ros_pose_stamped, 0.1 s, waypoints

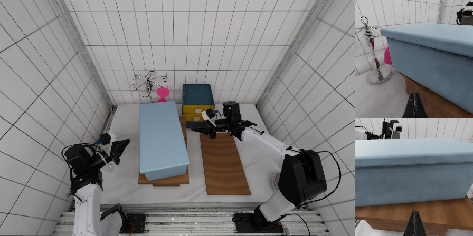R 339 -22 251, -8 98 -16, 100 8 0, 0. L 275 278 248, 72 -68 -10, -69 -72 -4, 0. Camera -48 58 793, 64 0 -76, 0 -100 0
right_pose: {position: {x: 0.3395, y: -0.0219, z: 0.2511}, orientation: {x: -0.518, y: -0.559, z: -0.440, w: 0.475}}
right_gripper: {position: 0.0000}
left_pose: {position: {x: 0.2754, y: 0.2779, z: 0.2478}, orientation: {x: 0.684, y: -0.286, z: 0.628, w: 0.236}}
left_gripper: {position: 0.0000}

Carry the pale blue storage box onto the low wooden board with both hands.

right_pose: {position: {x: 0.3323, y: -0.0142, z: 0.2541}, orientation: {x: -0.504, y: -0.568, z: -0.421, w: 0.496}}
left_pose: {position: {x: 0.2724, y: 0.2743, z: 0.2574}, orientation: {x: 0.673, y: -0.303, z: 0.628, w: 0.247}}
